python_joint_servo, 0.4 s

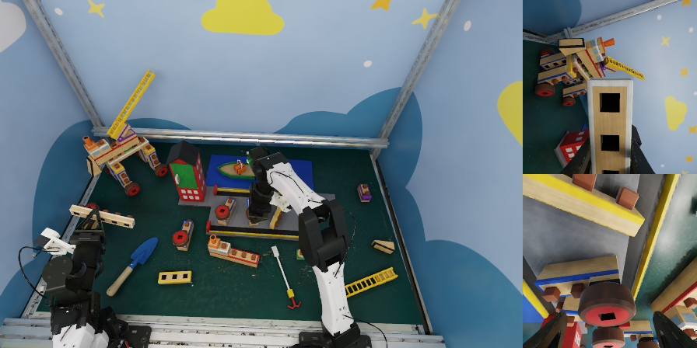R joints 28 125 110 -70 -14 116, 376 -65 87, -3 24 -97, -100 -4 2, 77. L joints 17 17 7 15 9 -76, 255 358 225, 99 15 8, -3 -26 96, 31. Camera -115 -76 901, 62 -1 -78, 3 -100 3
right.servo_j([0.494, 2.181, 1.919, -1.220, -0.242, 2.021])
right.gripper.move(0.077)
left.servo_j([0.297, 0.299, 0.119, 0.259, 0.162, -1.327])
left.gripper.move(0.031)

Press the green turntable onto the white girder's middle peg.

right.servo_j([0.483, 2.126, 1.919, -1.248, -0.231, 1.935])
left.servo_j([0.147, 0.233, 0.116, 0.222, 0.278, -1.386])
left.gripper.move(0.000)
